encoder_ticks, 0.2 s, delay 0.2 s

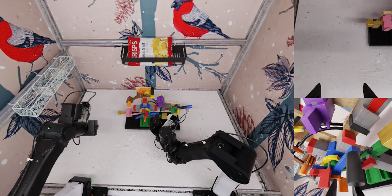R joints 51 97 35 53 28 70, 340 -12 152, 91 38 -14, 4 -43 -90, 21. L joints -3 54 59 -58 -2 -4, 250 295 216, 60 1 -80, 1 -100 0, 59. Camera -120 -6 802, 70 4 -72, 3 -100 -2
2631,3156,2449,2653,2367,2840,21,2013,2661,2723,1387,2021,2008,59

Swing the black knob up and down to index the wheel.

2602,3153,2426,2656,2389,2837,20,2013,2658,2726,1385,2022,2011,60
